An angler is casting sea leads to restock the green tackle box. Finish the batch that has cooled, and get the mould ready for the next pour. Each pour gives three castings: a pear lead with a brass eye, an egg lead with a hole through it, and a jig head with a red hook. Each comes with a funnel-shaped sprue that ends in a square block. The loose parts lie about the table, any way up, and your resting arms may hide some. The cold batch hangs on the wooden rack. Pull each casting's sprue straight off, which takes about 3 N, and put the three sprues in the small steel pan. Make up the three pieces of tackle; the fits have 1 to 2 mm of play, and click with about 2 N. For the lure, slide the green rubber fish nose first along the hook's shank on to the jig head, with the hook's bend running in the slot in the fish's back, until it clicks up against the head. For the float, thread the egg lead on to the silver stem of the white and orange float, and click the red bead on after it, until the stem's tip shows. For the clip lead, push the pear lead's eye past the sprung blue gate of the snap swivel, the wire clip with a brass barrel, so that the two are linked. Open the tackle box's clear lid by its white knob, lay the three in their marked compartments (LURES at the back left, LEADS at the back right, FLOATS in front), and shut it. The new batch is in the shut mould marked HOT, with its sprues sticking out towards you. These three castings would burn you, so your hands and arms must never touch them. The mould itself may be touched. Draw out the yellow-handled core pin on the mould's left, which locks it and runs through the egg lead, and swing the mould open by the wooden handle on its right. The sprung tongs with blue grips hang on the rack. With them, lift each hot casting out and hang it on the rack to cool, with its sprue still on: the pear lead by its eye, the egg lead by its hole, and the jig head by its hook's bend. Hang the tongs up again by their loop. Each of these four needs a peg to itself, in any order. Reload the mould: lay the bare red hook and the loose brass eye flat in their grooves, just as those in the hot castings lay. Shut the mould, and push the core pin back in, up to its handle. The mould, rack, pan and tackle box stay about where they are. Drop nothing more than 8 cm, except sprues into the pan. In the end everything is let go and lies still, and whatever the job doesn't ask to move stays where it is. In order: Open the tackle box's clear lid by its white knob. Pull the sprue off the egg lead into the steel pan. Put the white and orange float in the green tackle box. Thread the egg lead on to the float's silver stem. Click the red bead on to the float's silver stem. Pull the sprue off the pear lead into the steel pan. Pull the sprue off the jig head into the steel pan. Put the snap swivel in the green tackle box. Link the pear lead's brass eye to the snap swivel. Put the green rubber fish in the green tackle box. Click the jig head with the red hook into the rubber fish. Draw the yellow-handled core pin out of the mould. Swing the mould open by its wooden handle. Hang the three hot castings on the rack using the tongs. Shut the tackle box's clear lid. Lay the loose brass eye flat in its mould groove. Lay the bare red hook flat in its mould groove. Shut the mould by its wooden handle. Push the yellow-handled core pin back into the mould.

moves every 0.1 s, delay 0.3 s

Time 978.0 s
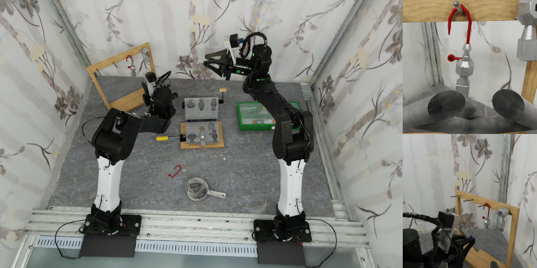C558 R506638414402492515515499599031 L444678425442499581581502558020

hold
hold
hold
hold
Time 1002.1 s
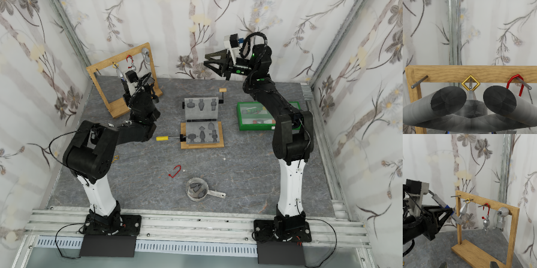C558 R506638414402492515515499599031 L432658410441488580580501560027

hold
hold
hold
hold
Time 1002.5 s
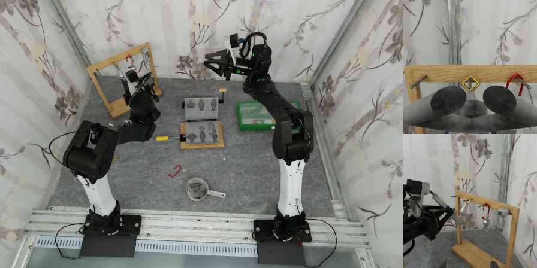C558 R506638414402492515515499599031 L432658410441488580580501560027

hold
hold
hold
L498503504
L494506508
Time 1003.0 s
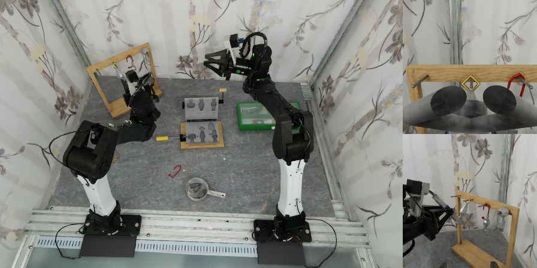C558 R506638414402492515515499599031 L432658410440488579580501561027

L491509512
L488510513
L491515510
L495519505
L498522502
L498524500
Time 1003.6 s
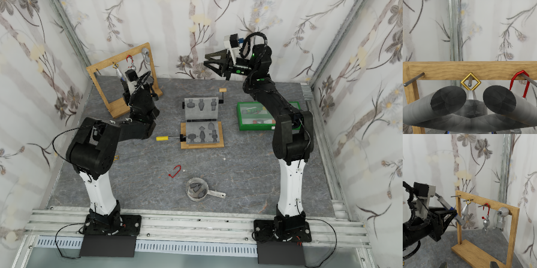C558 R506638414402492515515499599031 L430661413439488579579502561027

L498523500
L500520497
L501516495
L503513493
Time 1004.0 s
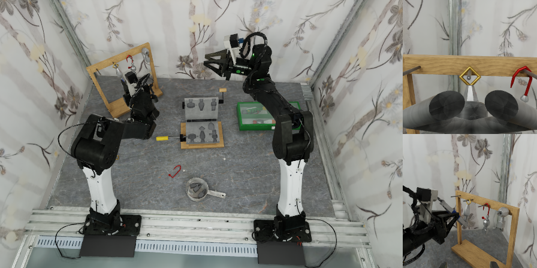C558 R506638414402492515515499599031 L429664415439487578579499561027

L504513492
L504514491
L505513492
L504511494
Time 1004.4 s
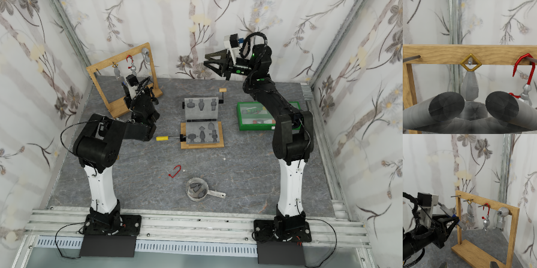C558 R506638414402492515515499599031 L429667414439488578579500561027

L503509496
L501509496
L502509496
L502509496498501501490
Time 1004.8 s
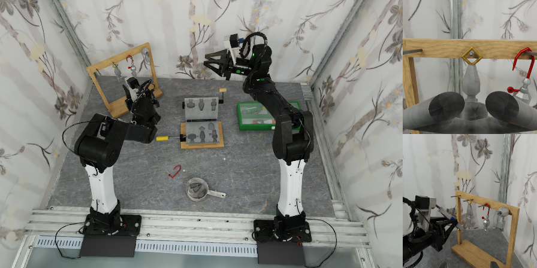C558 R506638414402492515515499599031 L430669413439487578579499561027

L502509496
L502507498498501501477
L501504499499501500480
L501501500500501500481
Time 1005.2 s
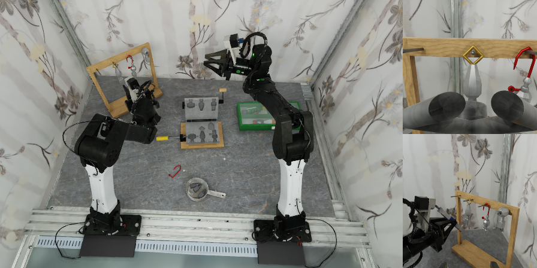C558 R506638414402492515515499599031 L430670412439487578579499561022

L501500500500501500481
L501499500500501500481
hold
hold
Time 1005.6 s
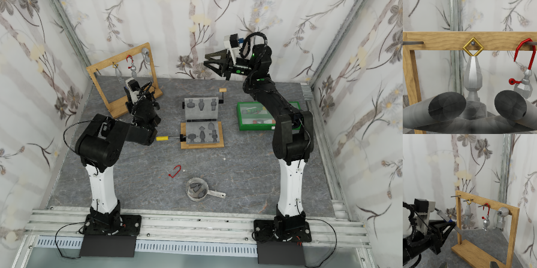C558 R506638414402492515515499599031 L430671412439488579579501561020

L501498501
hold
hold
hold
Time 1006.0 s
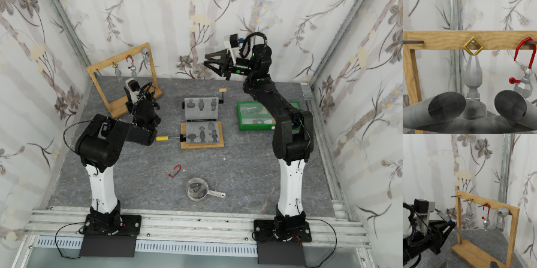C558 R506638414402492515515499599031 L430671412440488579579501561020

hold
hold
hold
hold
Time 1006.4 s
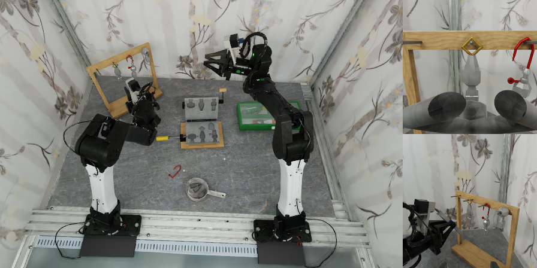C558 R506638414402492515515499599031 L430671412440488579580501560020

L500498500
L499498500
L499498500
L500498500
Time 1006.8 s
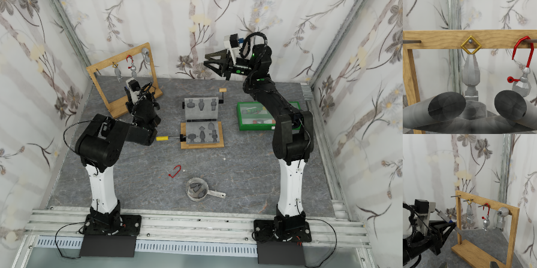C558 R506638414402492515515499599031 L430672412440489579580501560020

L499498499
L499498500
L500498500
L500498500
L500498500
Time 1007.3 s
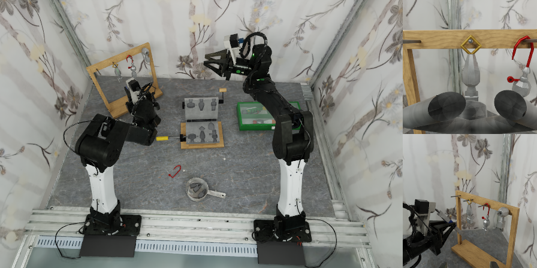C558 R506638414402492515515499599031 L430672412440489579580501560020

L500498500
L499498500
L499498500
L500498500
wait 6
L501500492498500498490
L503501485495500496490
L496503483489501492490
L488510484483501489490
L482518487478501487490
L479528489474502487490
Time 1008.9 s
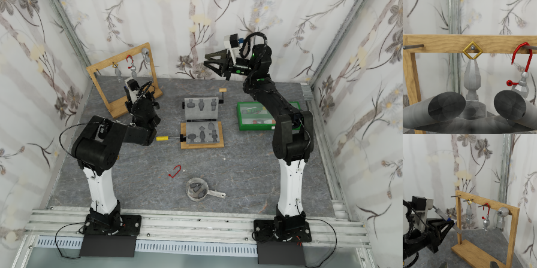C558 R506638414402492515515499599031 L431669410441490580581499559020

L479534490472502487490
L481534490472503487490
L481532488472503486490
L481529486473503486490
